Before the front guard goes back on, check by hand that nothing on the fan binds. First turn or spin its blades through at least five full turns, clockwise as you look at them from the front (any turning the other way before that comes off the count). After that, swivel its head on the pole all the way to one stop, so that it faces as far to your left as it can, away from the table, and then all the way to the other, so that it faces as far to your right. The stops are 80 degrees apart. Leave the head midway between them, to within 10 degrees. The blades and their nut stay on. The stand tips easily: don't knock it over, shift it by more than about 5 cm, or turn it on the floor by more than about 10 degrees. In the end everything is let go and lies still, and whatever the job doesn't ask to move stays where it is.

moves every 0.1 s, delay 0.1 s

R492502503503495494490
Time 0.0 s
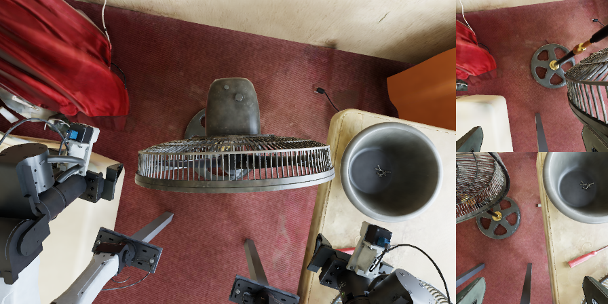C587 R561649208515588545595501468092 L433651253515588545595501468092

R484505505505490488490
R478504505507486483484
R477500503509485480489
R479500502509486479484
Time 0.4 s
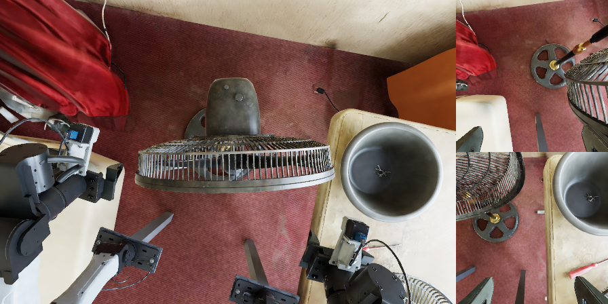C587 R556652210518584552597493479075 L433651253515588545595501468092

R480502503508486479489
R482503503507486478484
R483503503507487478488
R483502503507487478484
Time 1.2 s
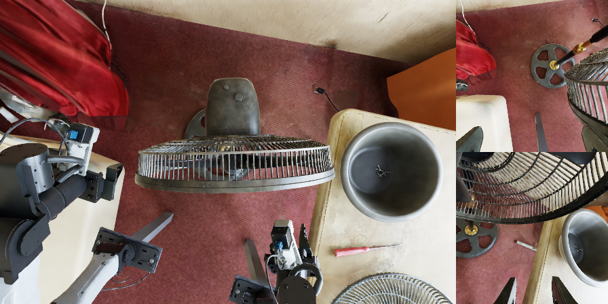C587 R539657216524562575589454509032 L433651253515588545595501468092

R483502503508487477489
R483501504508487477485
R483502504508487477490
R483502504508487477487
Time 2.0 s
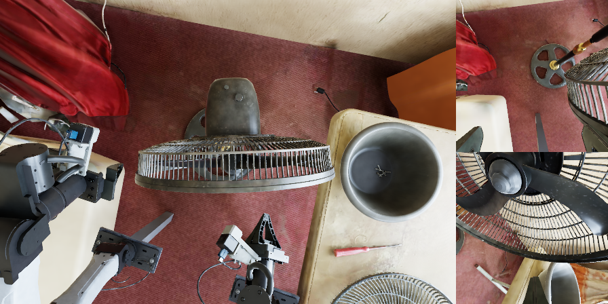C587 R523661221516535592556420521000 L433651253515588545595501468092

R479504504507485476500
R478504504507485476500
R477504504507485476500
R483503502505489482500
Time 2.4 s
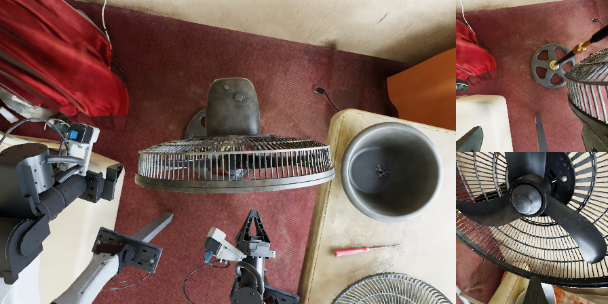C587 R517663223508523597534408519000 L433651253515588545595501468092

R483505502504489484500
R482504503504488485500
R480504504504488486500
R484503502502490489500
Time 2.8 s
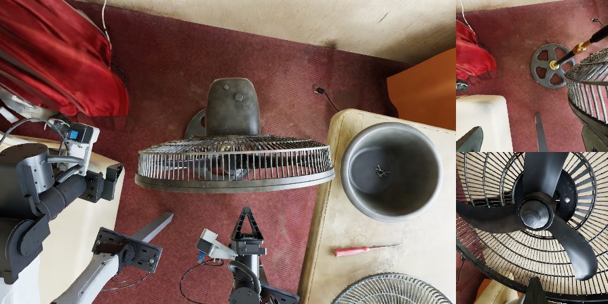C587 R513664225502518598517403517000 L433651253515588545595501468092

R486502501502491491500
R487500501503492492500
R486501502504492493500
R486502502503492492500
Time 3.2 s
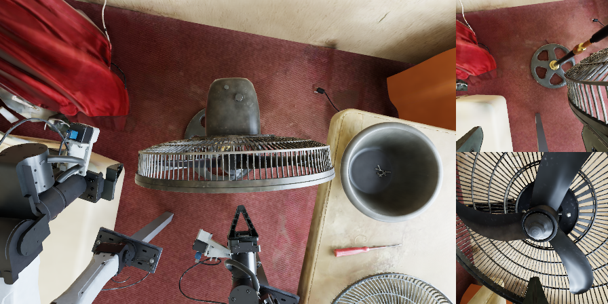C587 R510665226496515599507402516000 L433651253515588545595501468092

R486503501503492492500
R486501501503492493500
R489500500502494495500
R492499500501495497500
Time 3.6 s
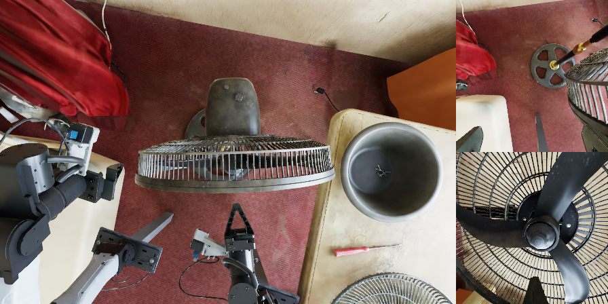C587 R507667226492514599499401514000 L433651253515588545595501468092

R494498499501496499500
R495498499501497500500
R496498499
R496497499
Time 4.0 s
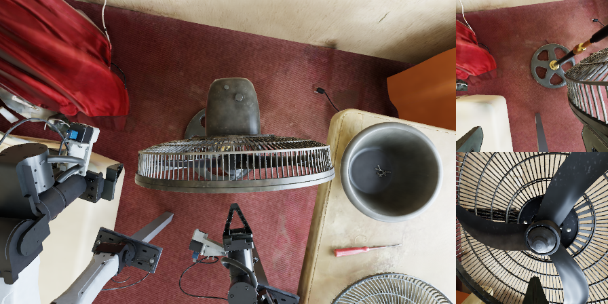C587 R506667226490514598497401514000 L433651253515588545595501468092

R496497499
R496497499
R497497499
R497497499
R497497500
R497497500
R497498499
R497498499
R497497499
R496486505
R495475510502499501500
R495462518505499501500
R495451523509498502500
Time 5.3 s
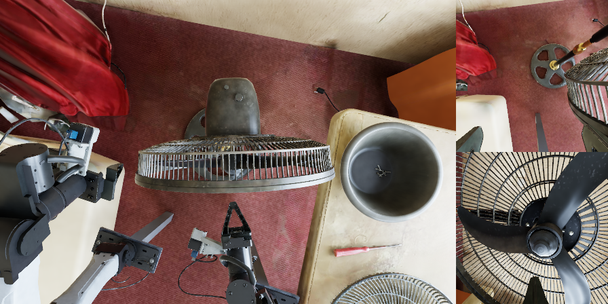C587 R505666228489516598496401515000 L433651253515588545595501468092

R497455528511498502500
R496458531513498503500
R496468534512498502500
R496474535510498501500
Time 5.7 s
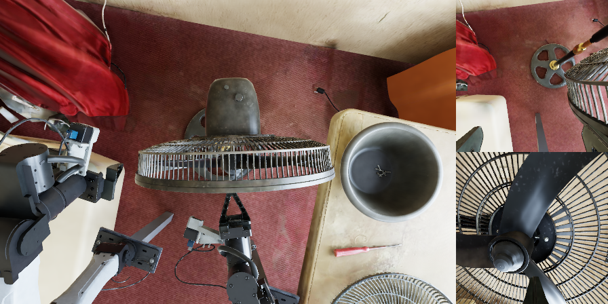C587 R504656237488506599498400506000 L433651253515588545595501468092

R500479534507498501500
R504479532505499501500
R513480523505500501500
R521482515505501501500
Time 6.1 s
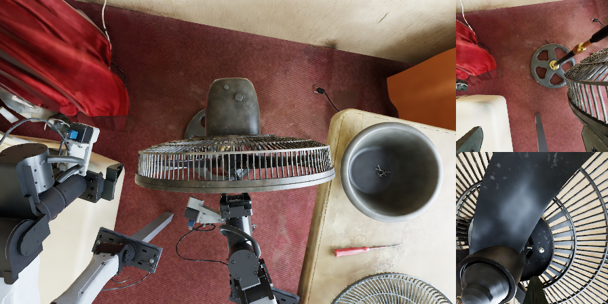C587 R505655248489503599498400502000 L433651253515588545595501468092

R527493509503502501500
R530503508501502501500
R530513507500502500500
R522529506497501500500
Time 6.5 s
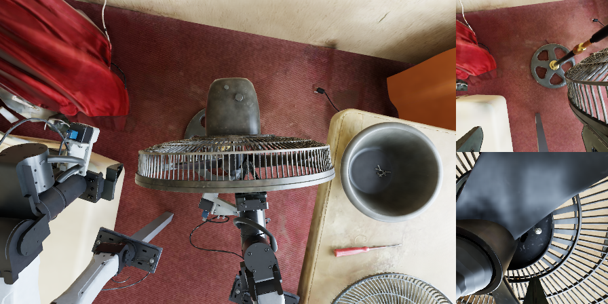C587 R515654251493500600499400500000 L433651253515588545595501468092

R514540506495500500500
R509544506494499500500
R501545505493499500500
R493547505493498500500
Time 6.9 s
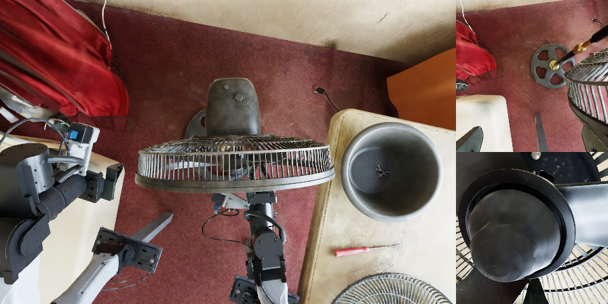C587 R520666253495505600499400505000 L433651253515588545595501468092

R488543504494497501500
R478537503495496501500
R469531502495496501500
R465526502496496501500
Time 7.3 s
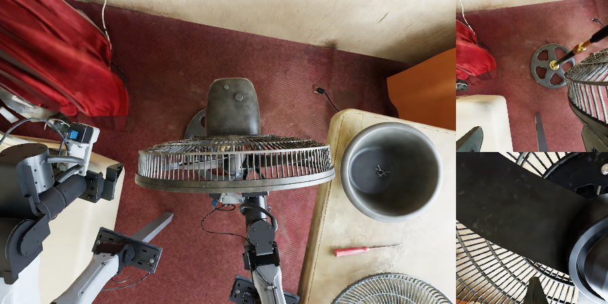C587 R516680254491512599497401512000 L433651253515588545595501468092

R465513500498497501500
R464501499500498502500
R462489499502498502500
R476488503503500503500
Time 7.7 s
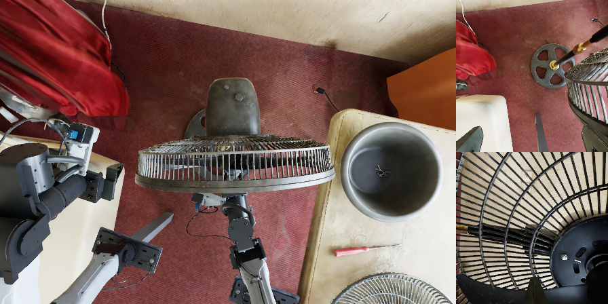C587 R502686253484516597495401515000 L433651253515588545595501468092

R477468504505500503500
R474451502507500504500
R478427499511499505500
R490407497516501507500
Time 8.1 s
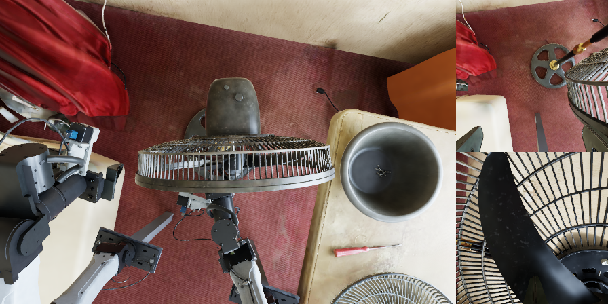C587 R492683252480517596493402516000 L433651253515588545595501468092

R501426499514503506500
R515434498512504505500
R529440497509505502500
R540443498509506502500
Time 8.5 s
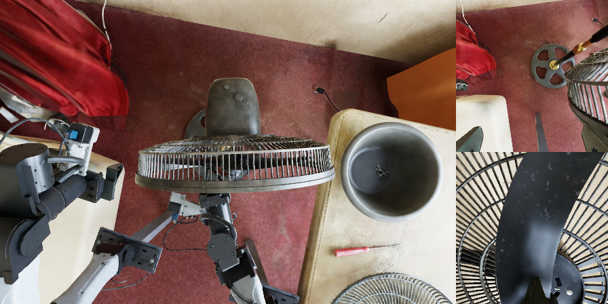C587 R492665251481508598496400507000 L433651253515588545595501468092

R545446500511506503500
R546462502508506503500
R539485503504504501500
R535498503502503501500
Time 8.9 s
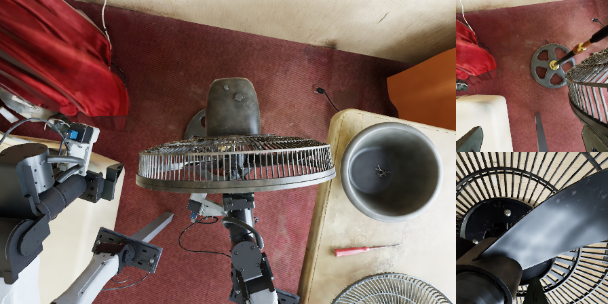C587 R508655251490502600498400502000 L433651253515588545595501468092

R532508502501502501500
R524522502499501501500
R516532503497500500500
R511541505494499500500
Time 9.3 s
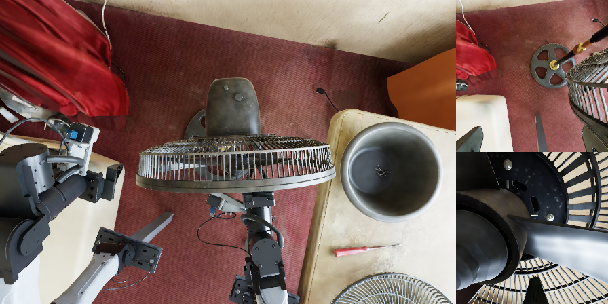C587 R519658252495501600499400501000 L433651253515588545595501468092

R503544505493498500500
R495542505494498501500
R490542505495498501500
R481538503495497501500
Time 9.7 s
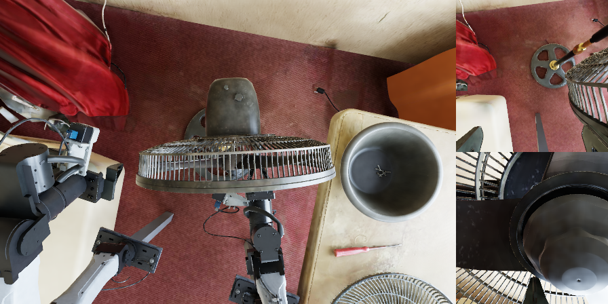C587 R520672254495508600498400508000 L433651253515588545595501468092

R471534502495496501500
R468528501496496501500
R466516500498497501500
R464506499499498502500
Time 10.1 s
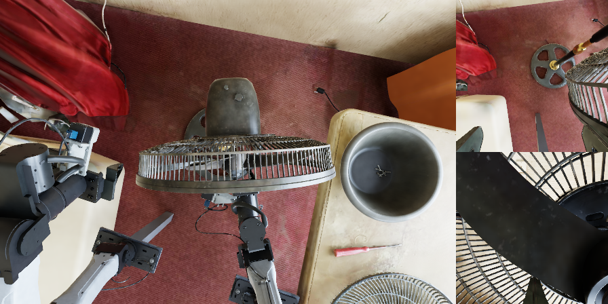C587 R510684254488514598496401513000 L433651253515588545595501468092

R461495499501498502500
R462473499504498503500
R462451500507498504500
R475428499511500505500
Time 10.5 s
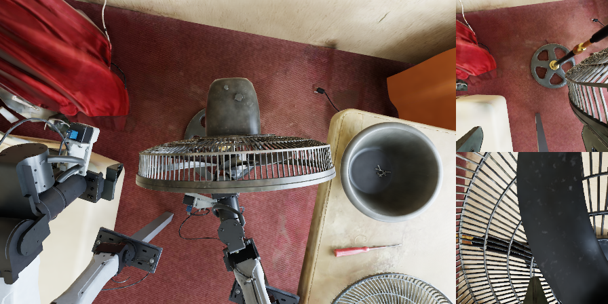C587 R495686252481517597493402516000 L433651253515588545595501468092

R489409498515502507500
R499425500514503506500
R514429499513504506500
R528431498511506504500
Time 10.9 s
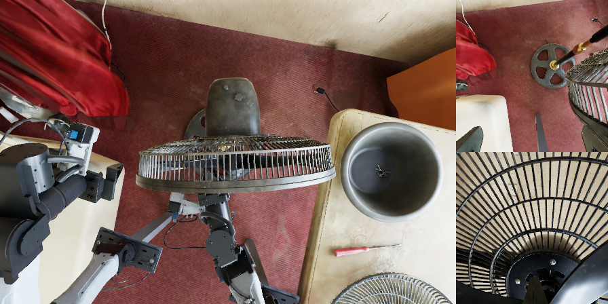C587 R490668251479509597496400508000 L433651253515588545595501468092

R539438499510506503500
R544445501511506504500
R543461501508505502500
R526474500505502501500
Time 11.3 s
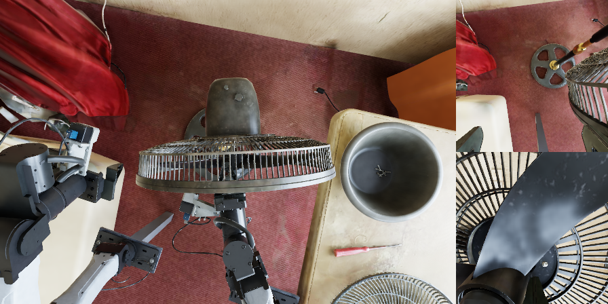C587 R503656251488503599498400503000 L433651253515588545595501468092

R523486500504501501500
R526497501503501501500
R531506502501502501500
R526520502499501500500
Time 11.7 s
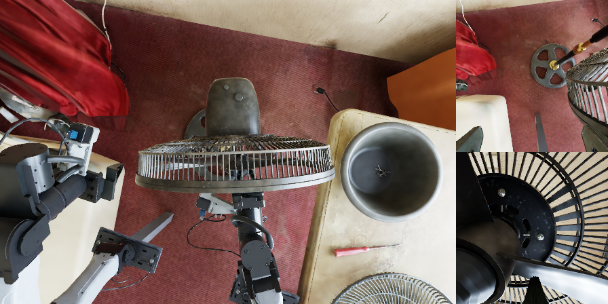C587 R513655252493502600499400502000 L433651253515588545595501468092

R518529503497500500500
R513538505495499500500
R505544506494499500500
R497544505494498500500
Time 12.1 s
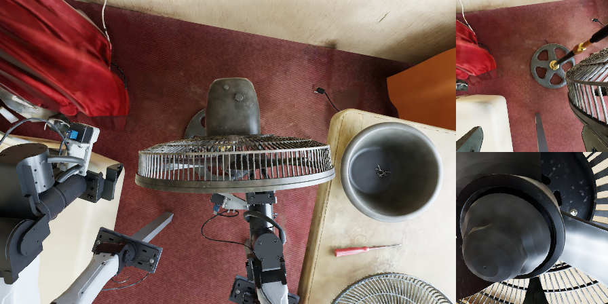C587 R520664253495505600499400504000 L433651253515588545595501468092

R492544504494498500500
R483539503494497501500
R473536503495496501500
R468530502496496501500
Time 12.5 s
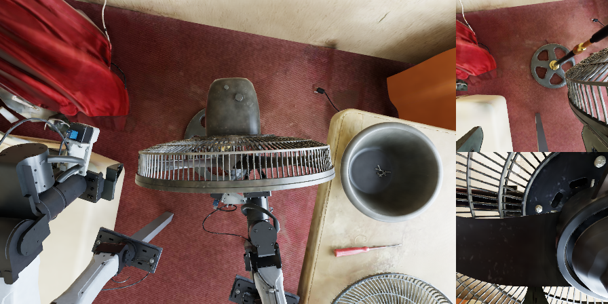C587 R517678254492511599498401511000 L433651253515588545595501468092

R465520501497496501500
R463509499498497501500
R464498499501498502500
R476493502502500502500
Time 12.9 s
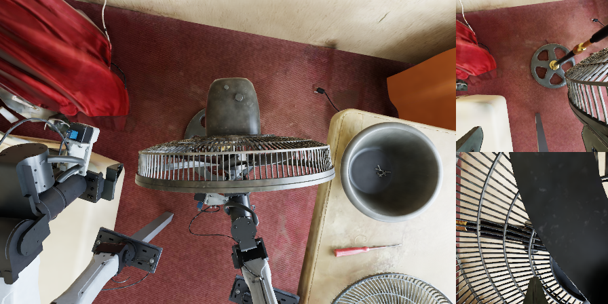C587 R506686254485516598495401515000 L433651253515588545595501468092

R475473503505500503500
R467452502508499504500
R473454502508499504500
R488459503508501505500
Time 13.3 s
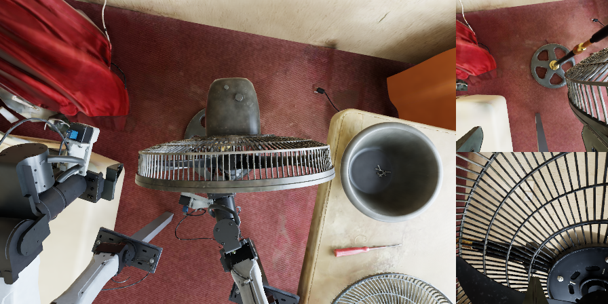C587 R493684252480516597493401515000 L433651253515588545595501468092

R501473504506503504500
R501480504504503504500
R500480503504502504500
R500479503504501504500
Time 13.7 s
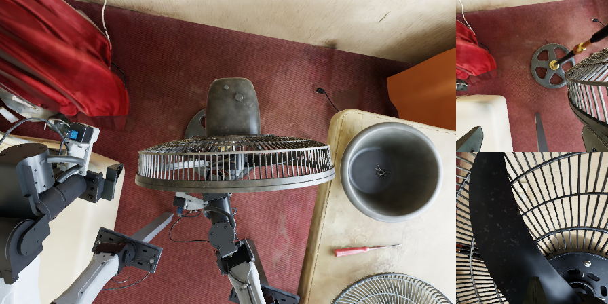C587 R492681252481514597494401513000 L433651253515588545595501468092

R499479503505501504500
R500479503505501504500
R500479504505501504500
R500479503505501504500
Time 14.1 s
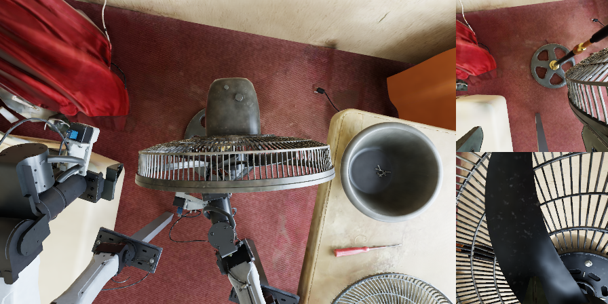C587 R492681252481514597494401513000 L433651253515588545595501468092

R499479503505501504500
R499479503505501504500
R500479504505501504500
R500500500500500500500
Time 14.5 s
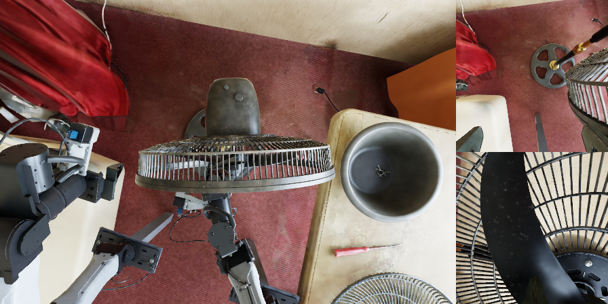C587 R492681252481515597494401514000 L433651253515588545595501468092

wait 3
R499484499503500502500
R497469497505500504500
R496455496508500505500
R499440498511501506500
R503434501511502506500
R507433502511502505500
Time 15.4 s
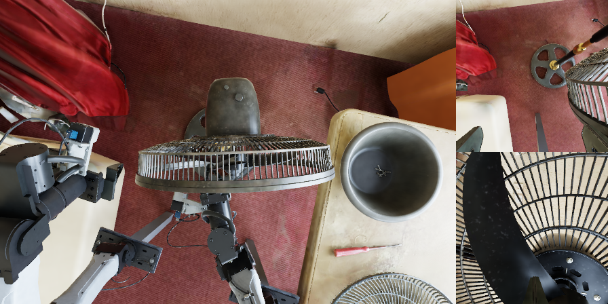C587 R491674250480512597495401511000 L433651253515588545595501468092

R506445502510502504500
R516450501509503504500
R527455501508504503500
R535450500509505503500
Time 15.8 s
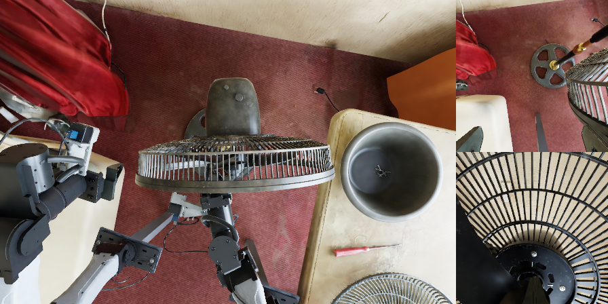C587 R492663250480506598497400506000 L433651253515588545595501468092

R525453500509504503500
R531463501508505502500
R537476502505505501500
R543483502504505501500
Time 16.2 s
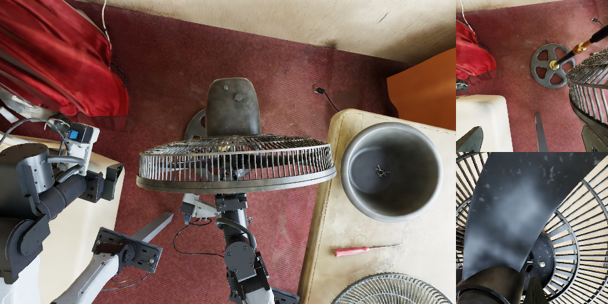C587 R503655251487502599499400502000 L433651253515588545595501468092

R537497501502503501500
R530512501500502500500
R526524502498501500500
R517532504497500500500
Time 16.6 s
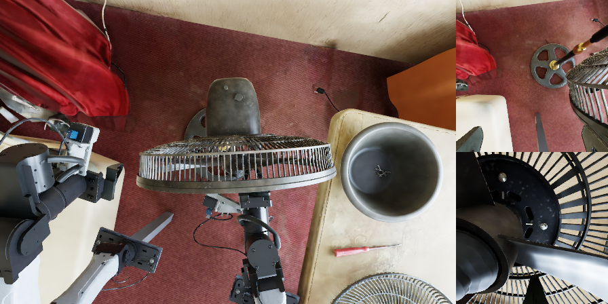C587 R517656252494501600499400501000 L433651253515588545595501468092

R510540505495499500500
R505546505493499500500
R497544505493498500500
R490541505494498501500
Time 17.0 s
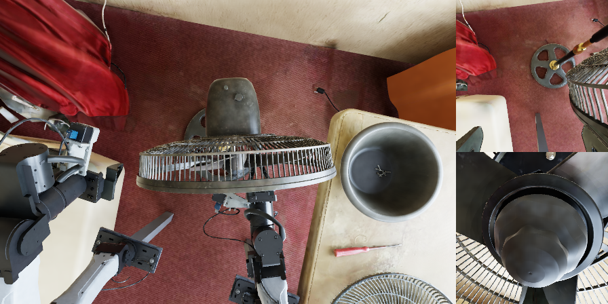C587 R520669253495506600499400506000 L433651253515588545595501468092

R484540504495497501500
R474533503496496501500
R467528501496496501500
R464522501497497501500
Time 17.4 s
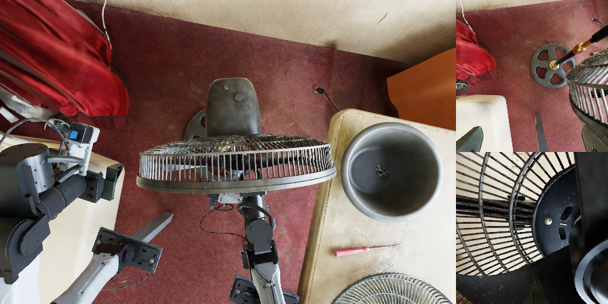C587 R514681254490512599497401512000 L433651253515588545595501468092

R464508499499498501500
R465496499500498502500
R465482500503498502500
R477481503503500503500
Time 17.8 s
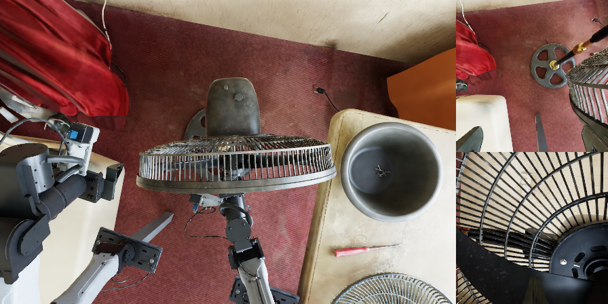C587 R500686253483515597495401515000 L433651253515588545595501468092

R483468503505501503500
R486459502506501504500
R482444500509500505500
R486445501510500505500
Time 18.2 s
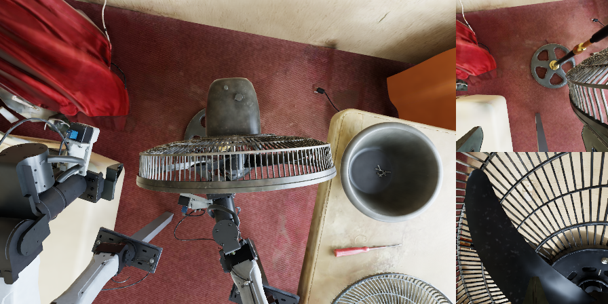C587 R493683252481516597493401515000 L433651253515588545595501468092

R495444501510501505500
R503445500509502504500
R505437498511502505500
R504443499511502505500
